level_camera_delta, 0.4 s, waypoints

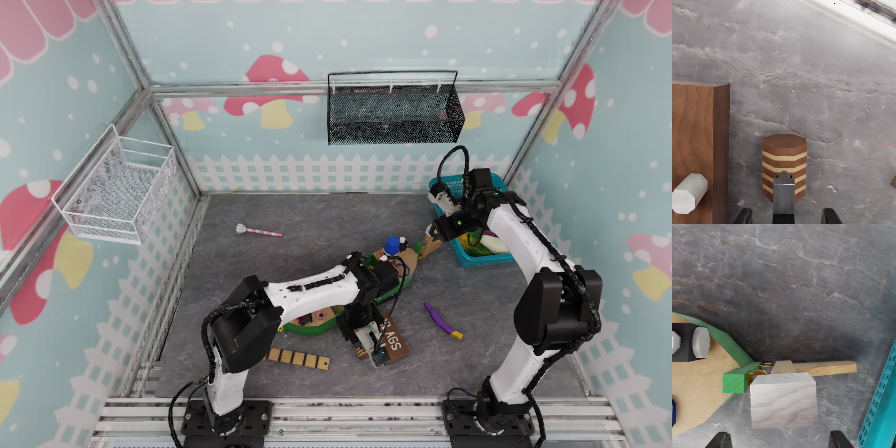R 289 709 551, -25 88 41, 87 2 49, 44. L 63 804 274, 11 96 -24, -92 1 -40, 31. Camera 886, 0 78 63, 100 0 0

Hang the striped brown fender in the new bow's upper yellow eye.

R502479496503499500501 L500501501500500500499
